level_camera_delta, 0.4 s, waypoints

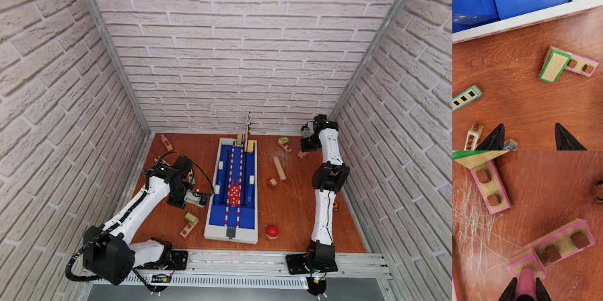R 451 800 653, -4 97 24, 99 1 14, 17. L -174 743 327, 5 99 10, -28 11 -95, 51. Camera 890, 1 78 63, 100 -1 0

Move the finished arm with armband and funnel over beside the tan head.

R496496492497495499483 L471496585519445480501
